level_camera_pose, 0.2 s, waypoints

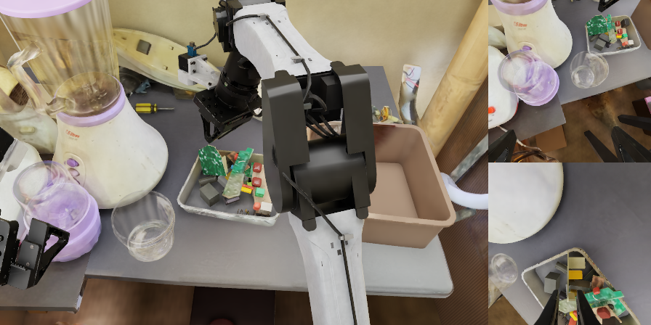R -50 561 505, -34 94 0, 70 25 67, 19. L -254 450 259, 23 76 60, 94 -2 -33, 94. Camera 665, 0 78 62, 100 0 0
R487640376466594500570525567019 L437612315523576560594498467094

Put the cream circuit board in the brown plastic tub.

R487643376466594501570525567018 L437612315523576560594498467095
